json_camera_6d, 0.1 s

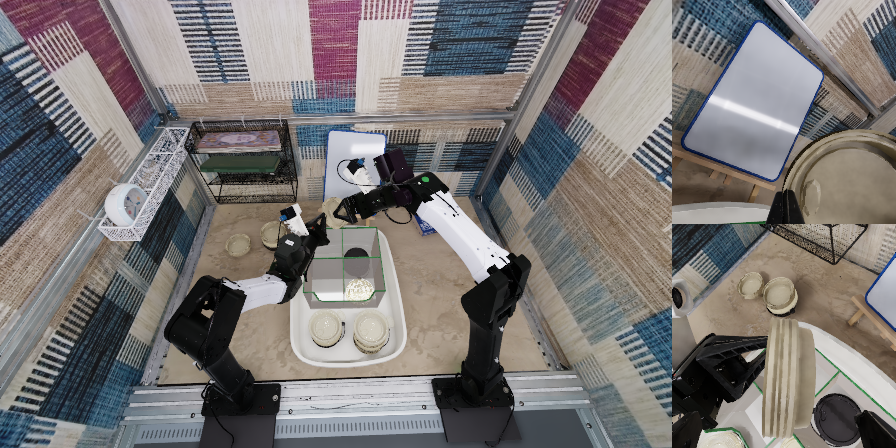R 34 -43 794, -68 17 71, 64 -34 69, 92. L -41 -20 857, 39 -74 55, 69 -16 -71, 1. Camera 891, -2 -64 -77
{"right": {"position": [0.034, -0.043, 0.794], "rotation": [-0.363, -0.924, -0.120, 0.639, -0.341, 0.689], "gripper": 0.092}, "left": {"position": [-0.041, -0.020, 0.857], "rotation": [-0.612, -0.651, -0.448, 0.689, -0.161, -0.707], "gripper": 0.001}}

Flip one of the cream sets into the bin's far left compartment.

{"right": {"position": [0.023, -0.043, 0.807], "rotation": [-0.360, -0.924, -0.125, 0.641, -0.343, 0.686], "gripper": 0.092}, "left": {"position": [-0.042, -0.023, 0.852], "rotation": [-0.612, -0.645, -0.458, 0.689, -0.151, -0.709], "gripper": 0.000}}
